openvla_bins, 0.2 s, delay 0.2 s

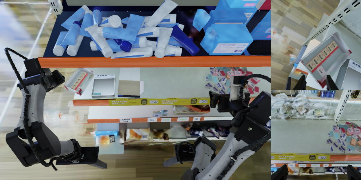R 362 12 646, 0 -50 87, 100 -3 -2, 93. L -395 -56 819, -1 -16 99, 84 -54 -8, 33. Camera 824, 1 -49 -87

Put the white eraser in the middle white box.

128 128 128 128 128 128 255 139 133 144 112 129 109 90
